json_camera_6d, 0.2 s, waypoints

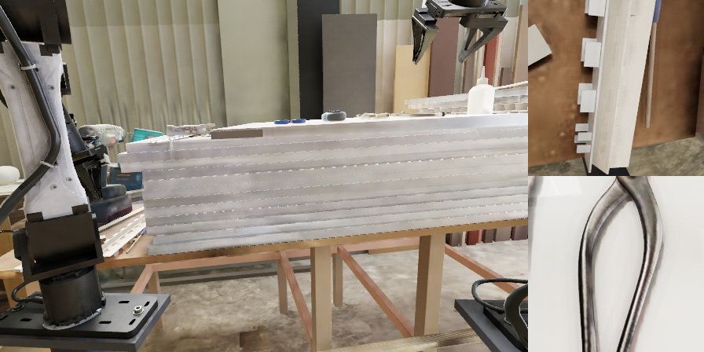R 324 -221 519, 2 65 76, 100 -5 2, 82. L -343 40 568, 30 90 31, 95 -32 2, 13. Camera 253, -5 -98 -20
{"right": {"position": [0.324, -0.221, 0.519], "rotation": [-0.052, -0.755, 0.653, 0.999, -0.049, 0.022], "gripper": 0.082}, "left": {"position": [-0.343, 0.040, 0.568], "rotation": [-0.121, -0.282, 0.952, 0.946, -0.324, 0.024], "gripper": 0.013}}

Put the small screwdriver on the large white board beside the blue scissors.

{"right": {"position": [0.324, -0.222, 0.518], "rotation": [-0.043, -0.750, 0.660, 0.999, -0.043, 0.015], "gripper": 0.082}, "left": {"position": [-0.332, 0.059, 0.572], "rotation": [-0.117, -0.283, 0.952, 0.946, -0.323, 0.020], "gripper": 0.013}}
